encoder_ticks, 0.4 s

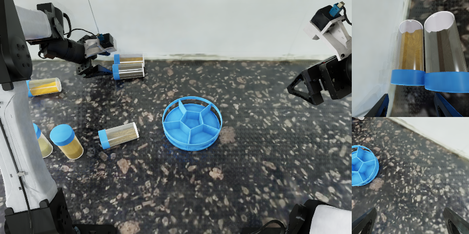R joints -24 69 62 -59 -29 -49, 279 -264 190, 53 30 -79, 51 -86 2, 94. L joints 13 131 95 -33 41 93, 508 231 30, 40 -58 -71, -91 -16 -39, 65. Camera -78 -1 547, 59 2 -81, 2 -100 -1
1772,2828,2753,1381,1719,1493,94,2192,3536,3125,1669,2514,3110,65

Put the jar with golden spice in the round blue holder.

1737,2865,2781,1357,1641,1417,94,2192,3536,3124,1669,2514,3110,64
